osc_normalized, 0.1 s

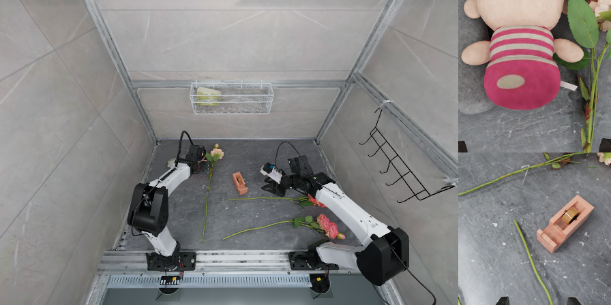R 266 -106 202, 29 68 -67, 91 -40 -1, 40. L 421 234 112, 54 5 -84, 6 -100 -2, 95. Camera -126 62 889, 65 0 -76, 0 -100 0

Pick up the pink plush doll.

[-0.007, -0.006, -0.003, -0.013, 0.010, -0.004, 0.15, 0.002, 0.009, -0.006, -0.003, -0.008, 0.005, -1.00]
